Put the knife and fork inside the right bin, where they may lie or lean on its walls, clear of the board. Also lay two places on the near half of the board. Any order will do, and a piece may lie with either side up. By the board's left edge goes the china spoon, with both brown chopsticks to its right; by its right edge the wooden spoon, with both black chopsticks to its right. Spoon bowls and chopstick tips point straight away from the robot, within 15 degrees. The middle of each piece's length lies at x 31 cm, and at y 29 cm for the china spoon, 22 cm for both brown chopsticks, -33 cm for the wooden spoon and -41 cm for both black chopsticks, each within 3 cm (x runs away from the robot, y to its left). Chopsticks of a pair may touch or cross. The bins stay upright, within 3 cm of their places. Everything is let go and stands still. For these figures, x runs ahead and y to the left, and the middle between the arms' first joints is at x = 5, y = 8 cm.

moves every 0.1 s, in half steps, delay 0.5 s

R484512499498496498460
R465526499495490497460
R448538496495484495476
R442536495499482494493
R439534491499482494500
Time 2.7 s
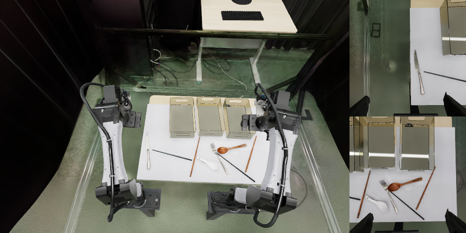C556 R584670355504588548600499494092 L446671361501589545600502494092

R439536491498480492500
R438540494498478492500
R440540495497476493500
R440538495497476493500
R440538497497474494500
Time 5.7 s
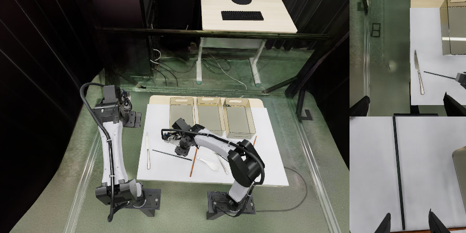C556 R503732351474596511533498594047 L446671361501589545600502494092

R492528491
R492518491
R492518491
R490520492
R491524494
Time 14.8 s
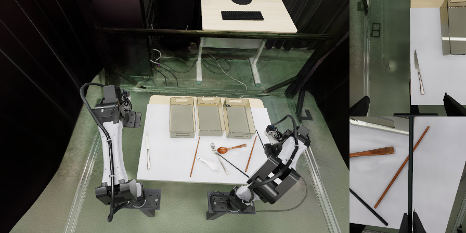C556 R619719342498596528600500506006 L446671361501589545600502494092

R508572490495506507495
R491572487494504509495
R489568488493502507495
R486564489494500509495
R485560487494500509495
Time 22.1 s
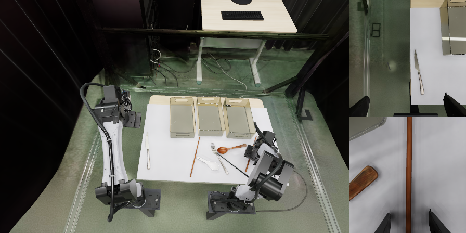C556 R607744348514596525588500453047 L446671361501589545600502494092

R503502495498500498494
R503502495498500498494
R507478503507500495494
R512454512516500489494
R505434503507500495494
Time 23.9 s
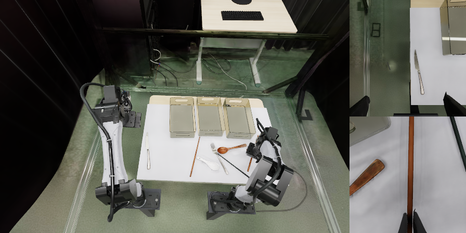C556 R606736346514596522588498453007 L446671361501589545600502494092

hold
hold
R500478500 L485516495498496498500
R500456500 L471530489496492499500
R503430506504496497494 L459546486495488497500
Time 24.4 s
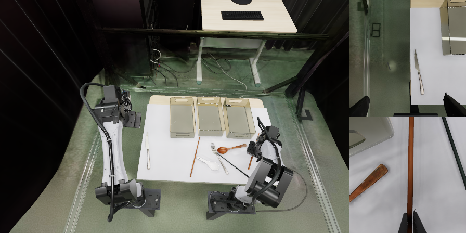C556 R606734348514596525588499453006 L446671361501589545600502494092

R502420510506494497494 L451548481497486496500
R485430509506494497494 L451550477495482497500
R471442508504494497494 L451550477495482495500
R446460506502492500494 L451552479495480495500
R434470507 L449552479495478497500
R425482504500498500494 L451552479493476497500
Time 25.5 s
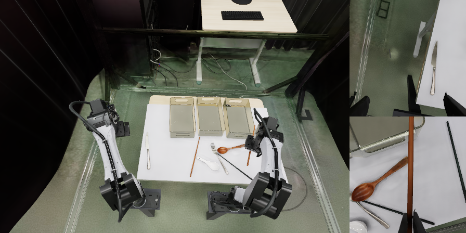C556 R595715348510596526592501462007 L430691355496594534599498517092

R429518489493506497494 L441566477489472498500
R429518491495506495494 L440566475490472500500
R431516491495508495494 L442566475490476500500
R432516495495508495494 L442564475490476500500
R433516499495508493494 L462544481494484501500
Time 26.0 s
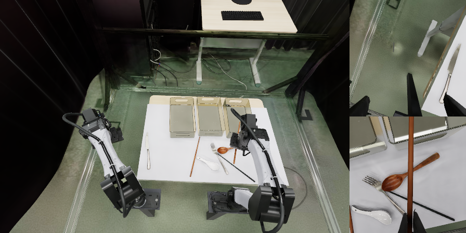C556 R576712350508595530595502469007 L419702351491595529594498535092

R430512505499506494494 L481524487496492501500
R428508508499506494494 L493508493
R428506508501506494494 L493504495
R429508510501506494494 L493504497
R428508508500504492494 L495504497
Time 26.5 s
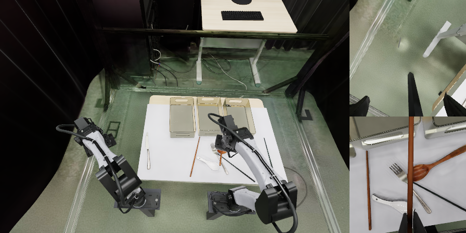C556 R557713348505596528597502475007 L407715348487597522586500550092

R428510508500504492494 L497504496
R427510510500504492494 L497502496
R427510510503504493494
R425510511503502493494
R424510509503502493494
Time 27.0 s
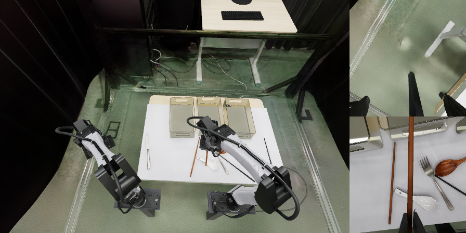C556 R539713349503596528598502480007 L406716347487597521586500552092

R425512511502500491494
R425514511502500491494
R425514511502500491494
R424516509502500491494
R422516509502500491494
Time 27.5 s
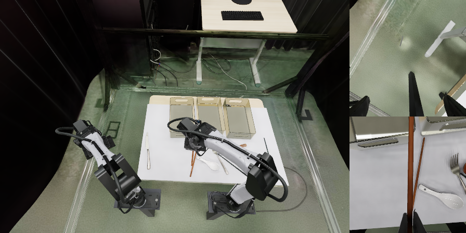C556 R521713349502596528599502485007 L406717346486597521585501552092

R423524511503500493494
R423530511505500493494
R431544509504500491494
R436558508504500491494
R453576509502500491494
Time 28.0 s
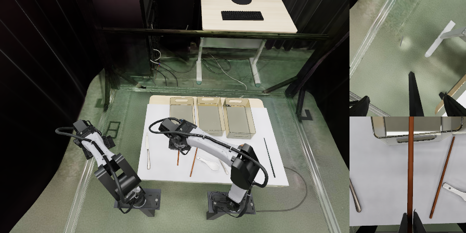C556 R503712349501596527600502490007 L406717346486597521585501552092

R463588511504500491494
R482596510504500491494
R497600505502500489494
R516592497499502486494
R520588496499502484494
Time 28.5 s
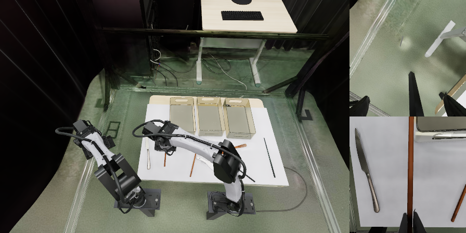C556 R485718350499596527600502495007 L406717346486597521585501552092

R518580497501502485494
R518578497501502485494
R522572496499502486494
R522566496499502486494
R520556498499502486494
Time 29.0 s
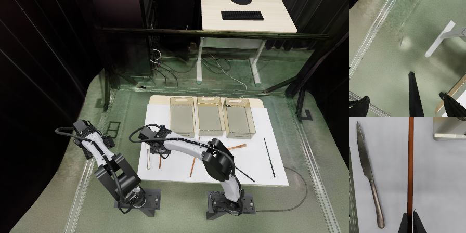C556 R480729351497596529600505496007 L406717346486597521585501552092

R520556498499502486494
R520558498502502487494
R520560496502502487494
R524562495499502486494
R522556496499502486494
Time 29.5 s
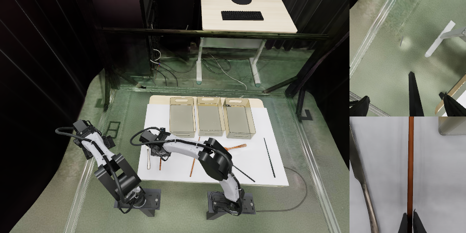C556 R480735351497596529600504496007 L406717346486597521585501552092

R522550496499502486494
R522546496501502485494
R522544496502502487494
R522544496502502487494
R522542496499502486494
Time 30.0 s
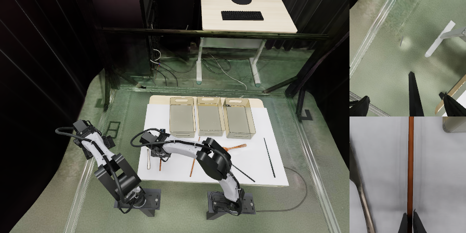C556 R480738351497596529600505496007 L406717346486597521585501552092

R518532497500502488494
R510518500501502494494
R506506501
hold
hold
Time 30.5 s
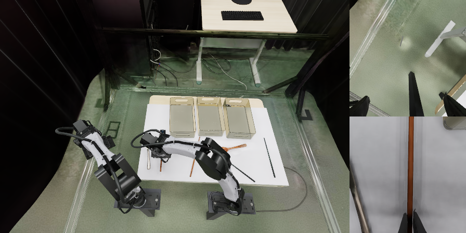C556 R481741351499596529600503496007 L406717346486597521585501552092

hold
hold
R500500498500500500514
R500500498500500500512
R500500500500500500508
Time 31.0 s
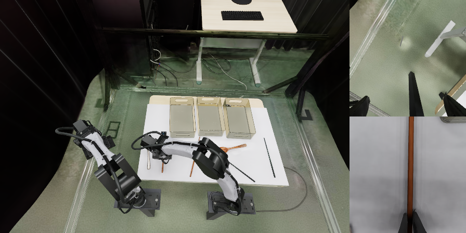C556 R483744351503596529600498495007 L406717346486597521585501552092

hold
hold
hold
R493470503503498507500
R487440507509496515500
R485422507507496513500
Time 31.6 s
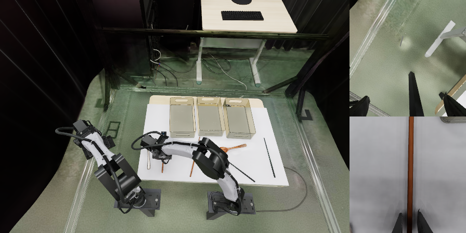C556 R483744351503596529600498495017 L406717346486597521585501552092

R481402506506496511500
R457408508502492510500
R429418514500488510500
R413442513493484507533
R414480507485480499533
R421508501481478496516
R422514499484478499500
R435520498489482504500
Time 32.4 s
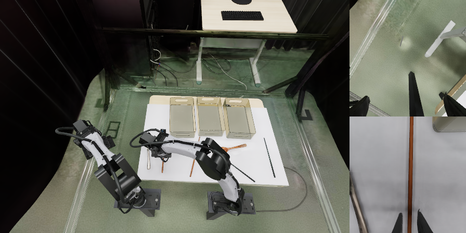C556 R481735351502595530600499496017 L406717346486597521585501552092

R449524498491486506500
R468518494493490503500
R481518496494492503500
R485514497497494505500
R489516496497494505500
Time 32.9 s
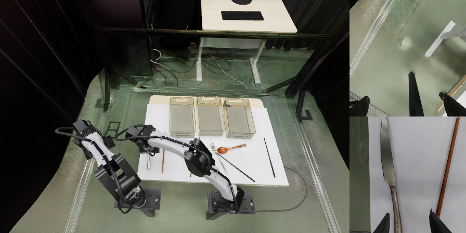C556 R466734354502597523600497504049 L406717346486597521585501552092

R495522493494494501500
R498522490494494499500
R497516493494494501500
R498520492494494499500
R498522492494494499500
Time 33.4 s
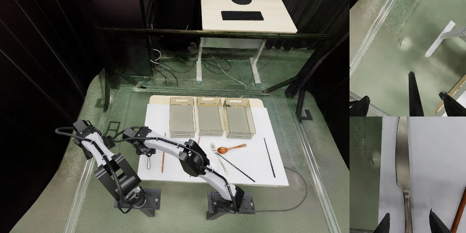C556 R461739354500598522600498507049 L405717346486597521585501552092

R498524492496496501500
R500522492496496499500
R502514491494496499500
R497506493496496501500
R497504493496496501500
